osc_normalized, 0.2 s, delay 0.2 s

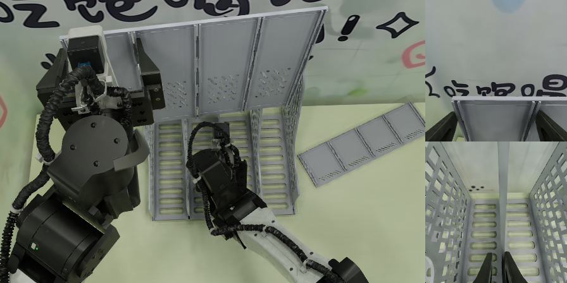R 393 -52 99, 75 1 -66, -1 -100 -3, 15. L 367 95 562, 99 11 -7, 11 -99 -2, 87. Camera 56 -22 1050, 36 -2 -93, -5 -100 0

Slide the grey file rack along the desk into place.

[-0.148, -0.004, 0.000, 0.009, -0.036, -0.008, 0.04, 0.000, 0.000, 0.000, 0.000, 0.000, 0.000, -0.50]
